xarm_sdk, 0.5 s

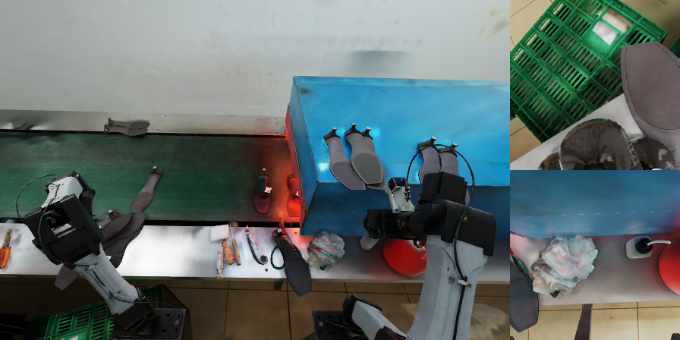R 187 -356 314, 47 -1 -88, -3 -100 0, 92. L 185 560 111, -56 16 -81, 50 85 -18, 13. Camera -109 2 856, 67 -1 -75, 0 -100 2
right.set_servo_cartesian([186.8, -356.5, 314.2, -179.8, -27.9, -1.9])
right.set_gripper_position(850)
left.set_servo_cartesian([185.5, 559.6, 110.9, -167.5, -33.8, 142.6])
left.set_gripper_position(116)

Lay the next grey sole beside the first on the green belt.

right.set_servo_cartesian([186.9, -356.5, 314.4, -179.8, -28.0, -1.9])
left.set_servo_cartesian([193.3, 556.0, 147.9, -172.3, -35.1, 142.8])
left.set_gripper_position(0)
